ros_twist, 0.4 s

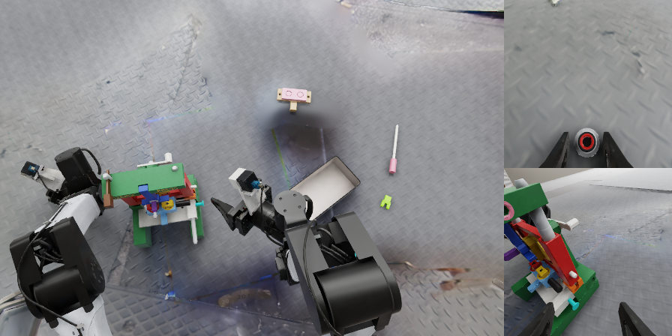R 395 -72 149, 76 59 -27, 56 -81 -19, 63. L 587 352 13, 46 71 -54, 83 -55 -1, 34. Camera 165 -64 875, 34 -10 -93, -29 -96 0

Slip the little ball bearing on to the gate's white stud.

right_twist: {linear: {x: 0.000, y: 0.000, z: 0.000}, angular: {x: 0.00, y: 0.00, z: 0.00}}
right_gripper: {position: 0.063}
left_twist: {linear: {x: -0.003, y: -0.001, z: -0.004}, angular: {x: 0.00, y: 0.01, z: 0.02}}
left_gripper: {position: 0.000}
